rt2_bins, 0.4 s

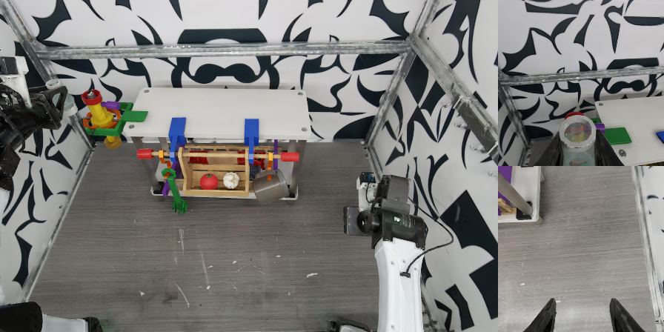R 264 -357 216, 56 -2 -83, -6 -100 -1, 53. L 425 335 501, 98 -17 -7, -17 -99 1, 30. Camera -110 -83 889, 63 0 -77, -1 -100 -1

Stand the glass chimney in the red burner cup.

0 128 128 128 128 128 128 109 159 122 132 131 127 127 193
